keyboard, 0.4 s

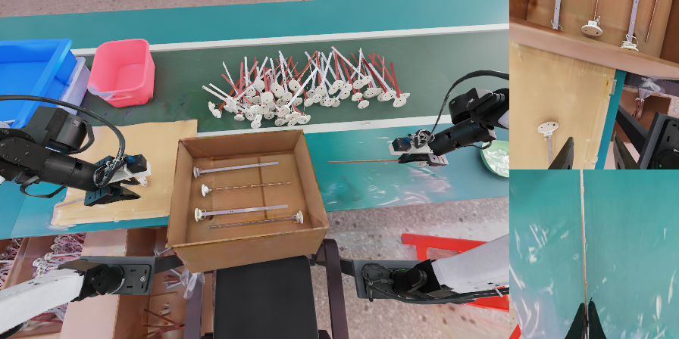R 470 534 245, -26 97 -1, 0 1 100, 2. L -315 458 129, 34 94 0, 28 -11 -95, 35. Camera 613, -1 93 37, 100 1 0

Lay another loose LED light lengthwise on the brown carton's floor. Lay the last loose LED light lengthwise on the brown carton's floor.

R> x2 L> a44 f16 w10 i1 q1
